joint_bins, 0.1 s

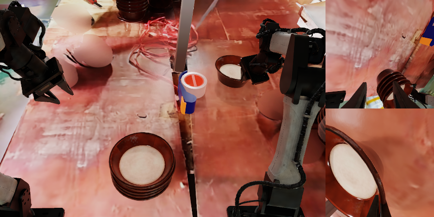R joints -9 122 95 -42 -11 64, 493 -355 60, 38 13 -91, -86 -30 -40, 3. L joints -6 78 76 -75 22 -32, 256 222 200, 16 -39 -91, 37 -83 42, 39. Camera -255 -8 694, 69 -5 -73, -3 -100 4

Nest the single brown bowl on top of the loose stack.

129 116 126 119 125 119 0 128 128 128 128 128 128 108
